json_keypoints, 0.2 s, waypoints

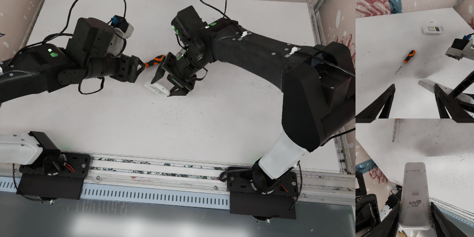R 223 5 127, -17 62 -77, -30 -77 -56, 56. L 279 97 155, 60 -37 -71, -39 -91 14, 73. Camera -112 -70 700, 39 3 -92, 8 -100 0
{"right": {"points": [243.2, -69.5, 218.7, 234.9, 34.1, 147.8, 211.9, -24.3, 105.5]}, "left": {"points": [206.9, 140.8, 239.8, 261.4, 54.6, 161.3, 297.4, 139.0, 148.3]}}

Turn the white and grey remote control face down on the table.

{"right": {"points": [228.4, -68.7, 220.7, 230.2, 24.6, 139.6, 226.3, -24.1, 105.4]}, "left": {"points": [220.8, 131.8, 240.6, 279.2, 60.4, 150.7, 292.0, 151.7, 135.1]}}
